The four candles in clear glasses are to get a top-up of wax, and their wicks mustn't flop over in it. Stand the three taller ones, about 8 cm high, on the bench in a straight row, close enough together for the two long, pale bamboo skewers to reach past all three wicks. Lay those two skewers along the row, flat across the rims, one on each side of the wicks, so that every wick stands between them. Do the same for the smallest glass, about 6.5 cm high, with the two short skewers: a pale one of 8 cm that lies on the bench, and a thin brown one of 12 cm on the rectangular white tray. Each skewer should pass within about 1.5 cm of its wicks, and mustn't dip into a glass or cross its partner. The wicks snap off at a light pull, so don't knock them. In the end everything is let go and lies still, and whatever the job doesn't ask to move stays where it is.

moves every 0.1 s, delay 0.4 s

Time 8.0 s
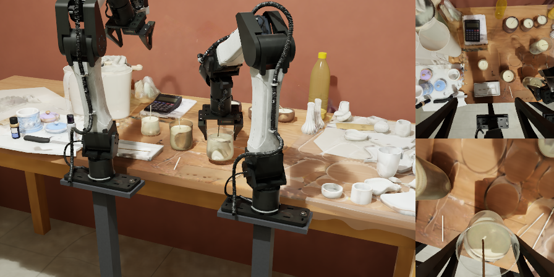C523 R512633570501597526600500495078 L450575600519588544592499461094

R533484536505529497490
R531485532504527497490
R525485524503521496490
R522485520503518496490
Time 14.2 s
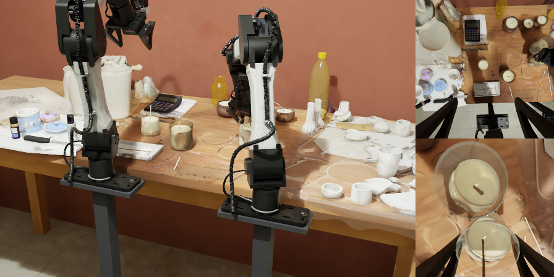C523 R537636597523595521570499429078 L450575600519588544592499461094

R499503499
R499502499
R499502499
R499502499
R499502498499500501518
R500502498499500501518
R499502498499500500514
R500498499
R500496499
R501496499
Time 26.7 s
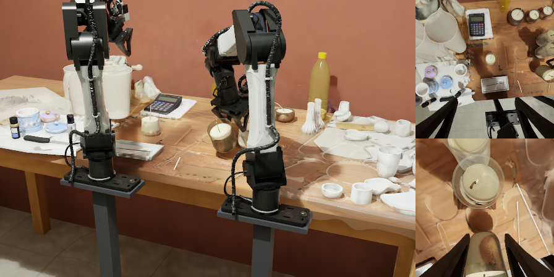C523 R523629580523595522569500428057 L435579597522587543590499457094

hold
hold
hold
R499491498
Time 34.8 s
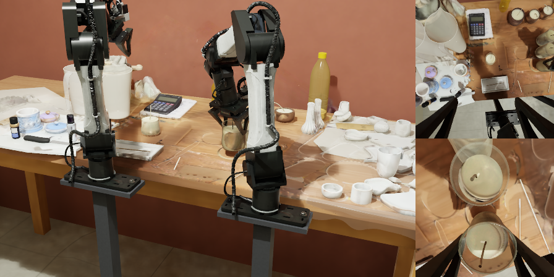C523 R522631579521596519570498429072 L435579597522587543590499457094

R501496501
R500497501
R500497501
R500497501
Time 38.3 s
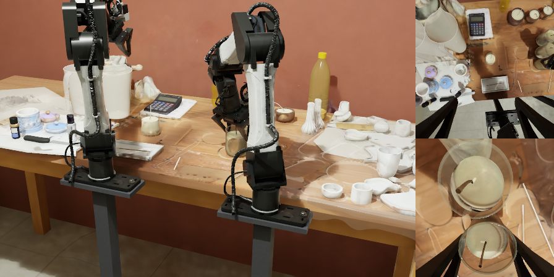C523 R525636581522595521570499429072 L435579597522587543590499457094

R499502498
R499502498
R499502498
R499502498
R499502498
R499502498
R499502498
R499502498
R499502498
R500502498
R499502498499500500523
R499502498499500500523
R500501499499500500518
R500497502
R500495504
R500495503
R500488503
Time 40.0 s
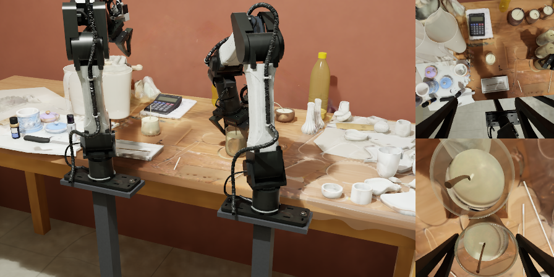C523 R525638580522596519570498429093 L435579597522587543590499457094

R501481502501500500500
R501471502
R501463500
R506455490499497500496
R512448479498494502500
R518462467497489503485
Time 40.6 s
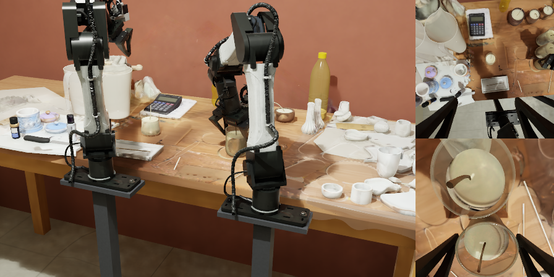C523 R524636581522596519570498429093 L435579597522587543590499457094

R522479460496486504487
R522499454494483504493
R520511452492481504488
R518513457493480504488
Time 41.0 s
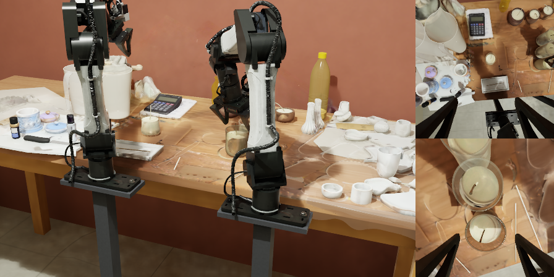C523 R527624578519596520573500432085 L435579597522587543590499457094

R516510462495480505494
R510505474498483504500
R510505475498484504489
R509505476499484503489
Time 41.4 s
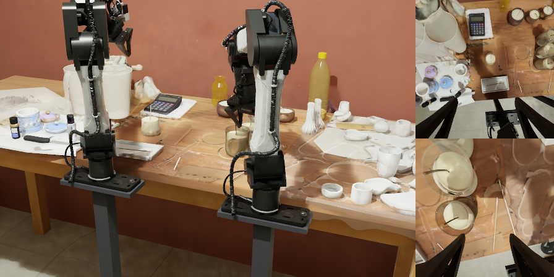C523 R534626565514598515580498441070 L435579597522587543590499457094

R511506475499486503494
R508505480499487503500
R506503485500488503500
R503501491501491502500
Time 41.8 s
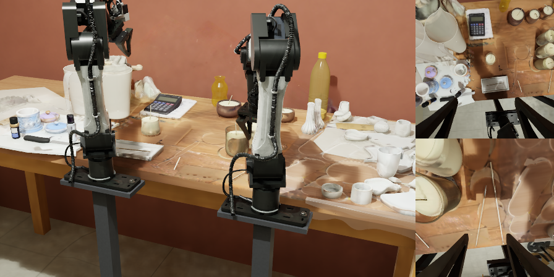C523 R540630553508599509589497454057 L435579597522587543590499457094

R502500492501492502494
R502500493502493502494
R503500492501494502500
R502500492502495502500
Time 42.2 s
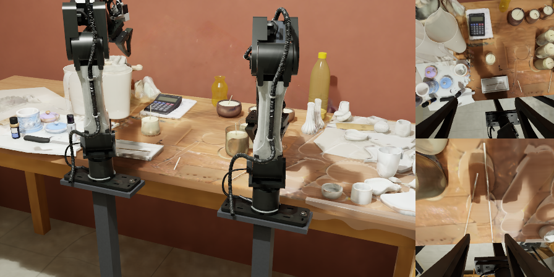C523 R543633547506600507593497462057 L435579597522587543590499457094

R502500493502495501500
R502500492502495501500
R502500494502496501500
R501499496502497501500
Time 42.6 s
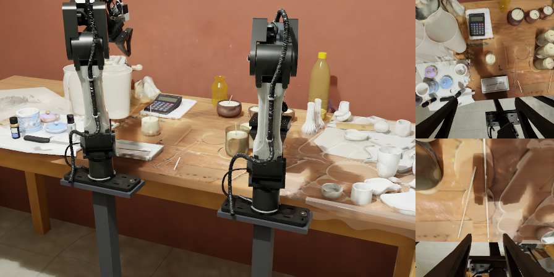C523 R545634545504600506594498467051 L435579597522587543590499457094

R499498499502498501500
R499497500502498501500
R498497500503499501500
R498497500503499502500
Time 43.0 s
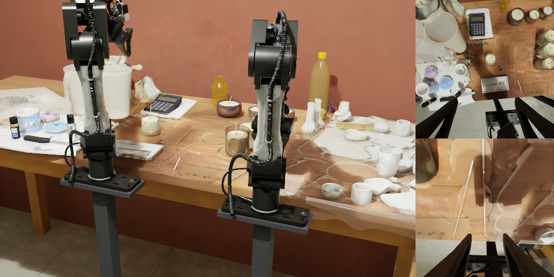C523 R546634543504600505595498470051 L435579597522587543590499457094

R499498500
hold
hold
hold
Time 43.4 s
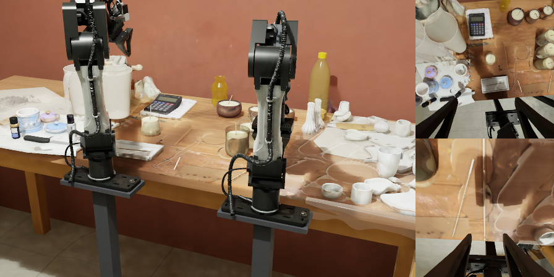C523 R546634543504600506596498471051 L435579597522587543590499457094

hold
hold
hold
R498509501500500499484
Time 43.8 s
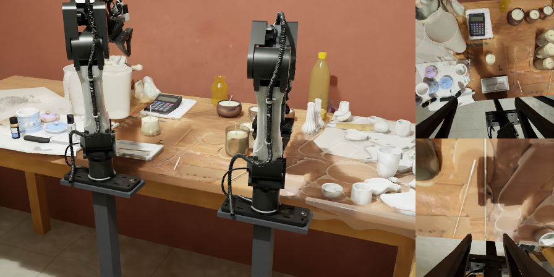C523 R545634542502600507596500471051 L435579597522587543590499457094

R497518502501501499484
R497527502501501499490
R499528505
R499521508
R499518509
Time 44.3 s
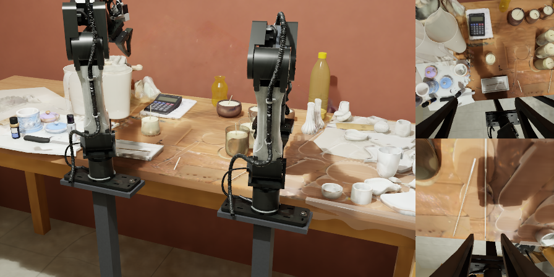C523 R545635542502600507596500471040 L435579597522587543590499457094

R499516508
R499517505
R499515503
R499511504
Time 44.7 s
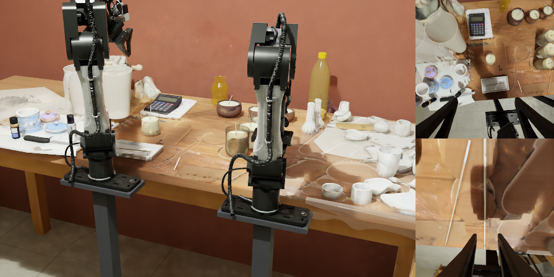C523 R545643541502600507596500471035 L435579597522587543590499457094

R499510503
R499511502
R498512500498501500500
R498512500
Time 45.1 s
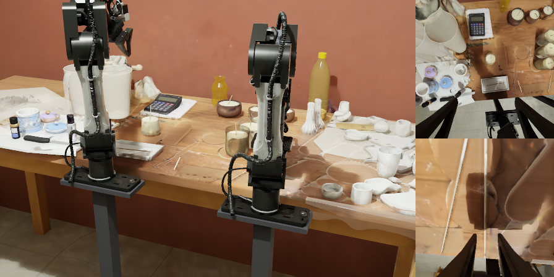C523 R545647541502600509596500471035 L435579597522587543590499457094

R498509501
R498506501
R498506500
R498506501
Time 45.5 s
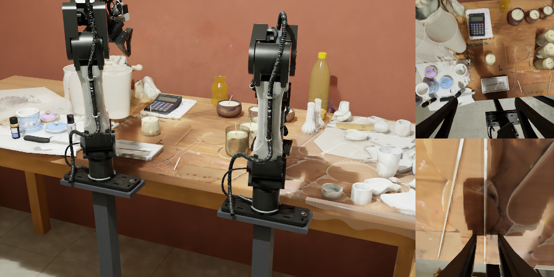C523 R545649541502600509596500471035 L435579597522587543590499457094

R498506501
R498506500
R498506500
R498506501
R498506501498501500466
R498506501498501500466
R498506500498501500486
R498506499
R498506499
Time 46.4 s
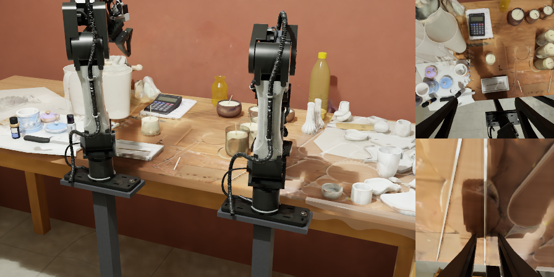C523 R545650542503600509596500471025 L435579597522587543590499457094

R498506499
R498494497497501500499
R497482495495502500499
R493464507496504500499
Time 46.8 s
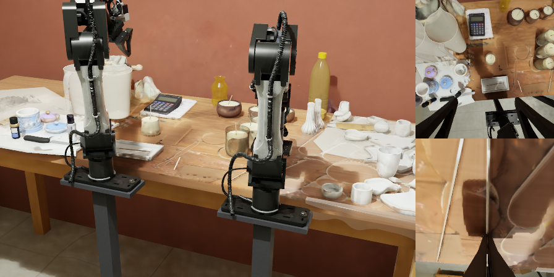C523 R545650542502600509596500471002 L435579597522587543590499457094

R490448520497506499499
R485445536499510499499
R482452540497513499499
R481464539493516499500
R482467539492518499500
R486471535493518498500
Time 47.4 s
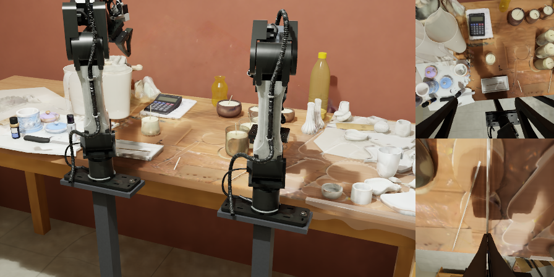C523 R543639549502599511595501470001 L435579597522587543590499457094

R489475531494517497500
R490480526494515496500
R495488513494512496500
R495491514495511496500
